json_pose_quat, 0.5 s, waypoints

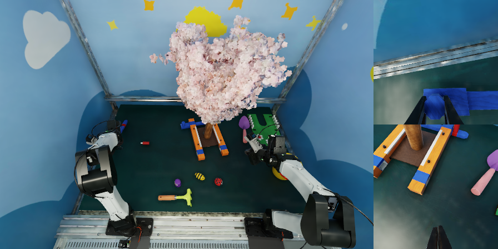R 325 -256 108, 59 36 -72, 54 -84 3, 0. L 330 505 73, 8 65 -76, 98 -17 -4, 20. Camera -126 62 870, 64 0 -77, 1 -100 1
{"right": {"position": [0.325, -0.256, 0.108], "rotation": [0.095, -0.887, -0.268, -0.363], "gripper": 0.000}, "left": {"position": [0.330, 0.505, 0.073], "rotation": [0.240, -0.721, -0.599, -0.252], "gripper": 0.020}}

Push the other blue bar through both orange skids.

{"right": {"position": [0.362, -0.238, 0.087], "rotation": [0.171, -0.821, -0.457, -0.296]}, "left": {"position": [0.316, 0.476, 0.102], "rotation": [0.147, -0.843, -0.419, -0.305], "gripper": 0.000}}
